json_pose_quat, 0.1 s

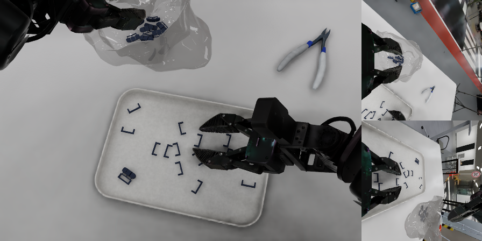R 448 24 21, 25 83 -51, 96 -29 0, 37. L 654 140 150, 48 -46 -75, -79 -61 -12, 36. Camera 152 -6 852, 37 8 -92, 3 -100 -7
{"right": {"position": [0.448, 0.024, 0.021], "rotation": [0.296, -0.695, -0.519, -0.399], "gripper": 0.037}, "left": {"position": [0.654, 0.140, 0.150], "rotation": [0.103, 0.829, -0.432, 0.341], "gripper": 0.036}}

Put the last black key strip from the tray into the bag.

{"right": {"position": [0.446, 0.023, 0.026], "rotation": [0.293, -0.700, -0.509, -0.406]}, "left": {"position": [0.644, 0.141, 0.168], "rotation": [0.093, 0.789, -0.505, 0.337], "gripper": 0.037}}
